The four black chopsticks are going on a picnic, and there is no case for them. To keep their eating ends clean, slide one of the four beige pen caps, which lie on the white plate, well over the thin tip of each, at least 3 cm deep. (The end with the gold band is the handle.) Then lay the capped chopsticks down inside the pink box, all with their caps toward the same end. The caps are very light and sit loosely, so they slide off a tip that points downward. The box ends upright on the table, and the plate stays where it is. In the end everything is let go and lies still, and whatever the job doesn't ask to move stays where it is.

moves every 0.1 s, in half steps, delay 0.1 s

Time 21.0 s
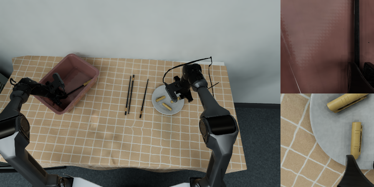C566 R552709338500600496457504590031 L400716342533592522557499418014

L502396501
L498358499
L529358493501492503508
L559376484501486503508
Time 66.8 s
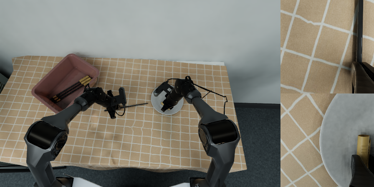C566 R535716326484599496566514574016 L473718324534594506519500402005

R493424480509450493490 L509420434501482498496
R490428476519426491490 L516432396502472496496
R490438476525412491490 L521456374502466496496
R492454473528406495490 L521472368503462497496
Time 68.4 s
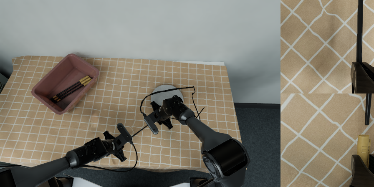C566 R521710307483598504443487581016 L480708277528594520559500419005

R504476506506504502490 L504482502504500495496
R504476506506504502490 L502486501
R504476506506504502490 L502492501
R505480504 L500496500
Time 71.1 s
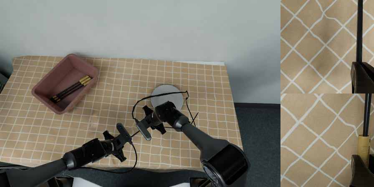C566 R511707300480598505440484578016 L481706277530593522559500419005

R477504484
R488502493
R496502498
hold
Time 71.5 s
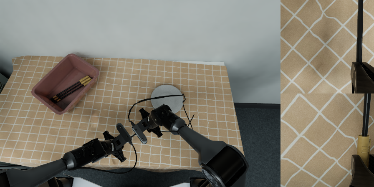C566 R508707298480598505441483579016 L480706277530593522559500419005

hold
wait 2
R498502499499500502521
R498502499499500502521
R500500500499500502514
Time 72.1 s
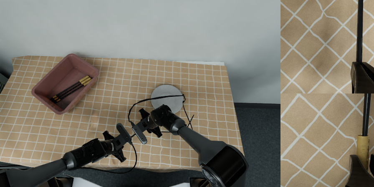C566 R508707298480598505441483579028 L480706277530593521559500419005

hold
hold
hold
R520494515
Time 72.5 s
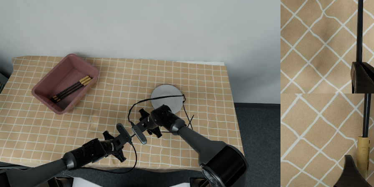C566 R507707297479598505441483579035 L480706277530593521559500419005

R538488529
R563470546497498503540 L502474501507500490496
R578454557492496508540 L504450502515500480496
R572438550486496513530 L496418498523498477496
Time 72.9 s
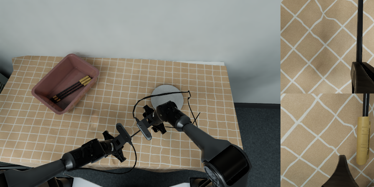C566 R514705303478597505441482579059 L481704277532592523559500419005

R560432538482496516511 L490400493528498481496
R538442523484498513500 L463404510525496491496
R528458512484500506500 L435420529523496501496
R514480504488500503500 L415454553517496507496
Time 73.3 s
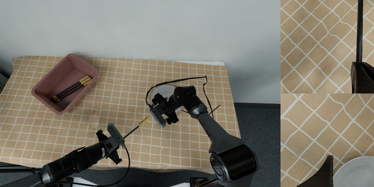C566 R522696310470596500442482580079 L480690277542584536560504420005

R507494499491500501500 L407478569513498510496
R503502497494500499500 L406496573509500510496
R503504497494500499500 L407506571504500510496
R503504497494500499500 L406508573504500510496
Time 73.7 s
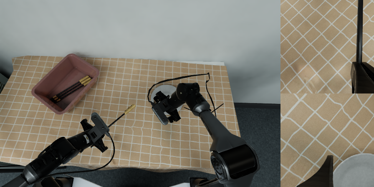C566 R524693311469595497443484580079 L465684289537581545563514424005

R503504499494500499500 L406508577505502509496
R503504499 L404508583504502510496
L401506588505502509496
L399506590505502509496
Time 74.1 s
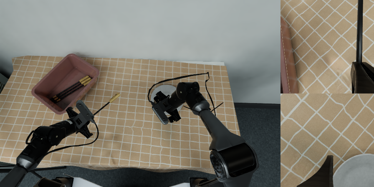C566 R524694310469595495443486581079 L445685304530582549564521426005

L399506590505502509496
L401506590507502509496
L401504590505502509496
L398504591505500509496
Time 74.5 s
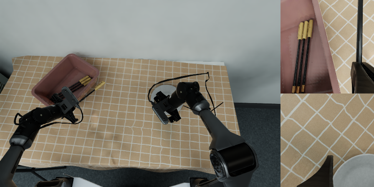C566 R524694310469595495443486581079 L427685320524581553563529428005

L398504591506500507496
L400506592506500507496
L400506592506502507496
L408506585504502506496
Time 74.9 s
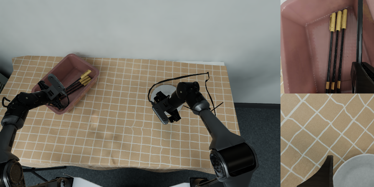C566 R524694310469595495443486581079 L408686336518580557562536430005

L415504577505500504496
L439504557
L459504541502502501496
L482504521
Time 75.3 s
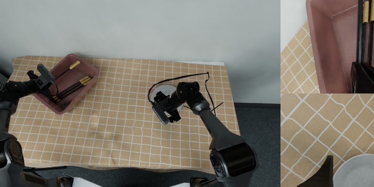C566 R524694310469595495443486581079 L394687349514579560562541432005

L499504508
L504502500
L506502501
L506502501
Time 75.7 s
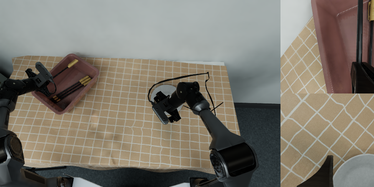C566 R524694310469595495443486581079 L392687351513579560561541433005

L506502501
L505502498
hold
hold
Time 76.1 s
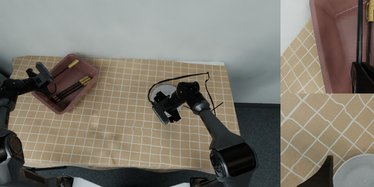C566 R524694310469595495443486581079 L392687351515579560561540432005

hold
hold
L500534500497500503496
L497568501492500508496
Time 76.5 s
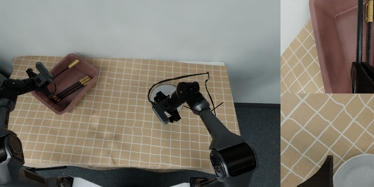C566 R524694310469595495443486581079 L393687351515579560561540431005

L497604501490498513496
L498626499488498517496
L503610499491500516496
L500590500494502515496
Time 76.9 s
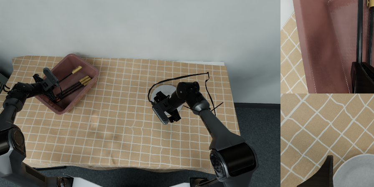C566 R524694310469595495443486581079 L392703350511583555561538430005

L500562500498502510496
L501548503
L502530501
L504516500
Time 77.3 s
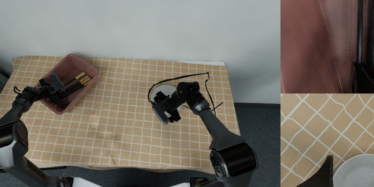C566 R524694310469595495443486581079 L391714350507584553558540429005

L505508498499500502514
L505504498499500502510
L505504498499500502506
L505504498
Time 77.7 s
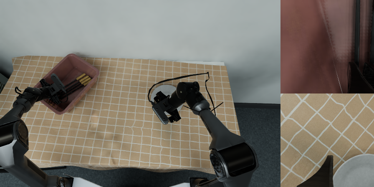C566 R524694310469595495443486581079 L391715350507584553558540429014

L503504497
L501504498
L498476499
L500448500
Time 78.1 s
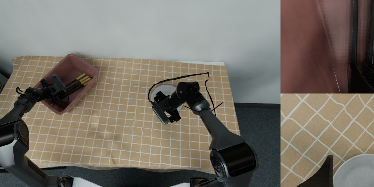C566 R524694310469595495443486581079 L392715350507584553558540429014

L502404501
L504370502
L494362493495488496500
L487368484488474493500
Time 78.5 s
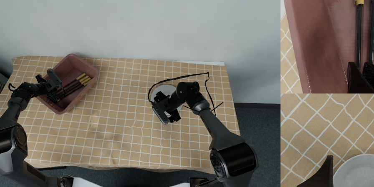C566 R524694310469595495443486581079 L391704351506584553558540429014

L474400469478450486540
L463426458471432481540
L462450456471428477540
L463460458474432478532
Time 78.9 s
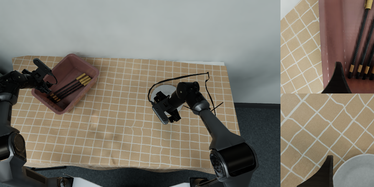C566 R524694310469595495443486581079 L387686347499590544578528444054

L472472469482448481519
L476482475487460486506
L483492484491476492500
L489496491495488496500
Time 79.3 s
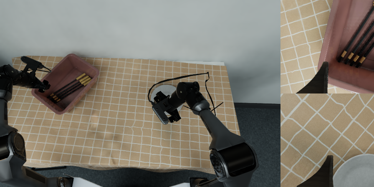C566 R524694310469595495443486581079 L384681343497594535593515466079

L491498496
L492498499
L492498499
L493498497
L494498498
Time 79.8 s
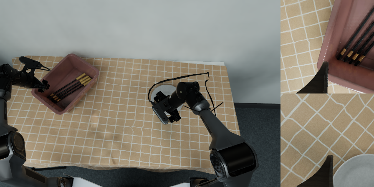C566 R524694310469595495443486581079 L384681342497594533594514469079

L496498498
hold
hold
hold
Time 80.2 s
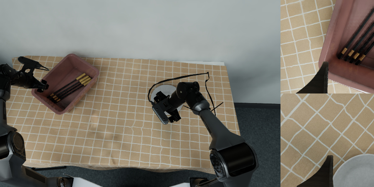C566 R524694310469595495443486581079 L383681342497594533594514470079

hold
hold
hold
hold
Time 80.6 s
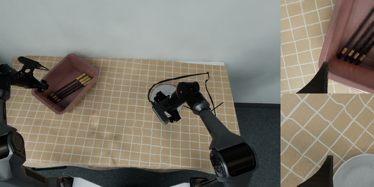C566 R524694310469595495443486581079 L383681342497594533594514470079

hold
hold
hold
hold
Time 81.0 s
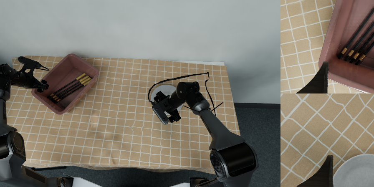C566 R524694310469595495443486581079 L383681342497594533594514470079

hold
hold
hold
hold
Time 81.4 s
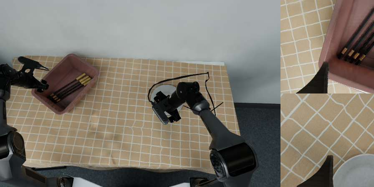C566 R524694310469595495443486581079 L383681342497594533594514470079

done
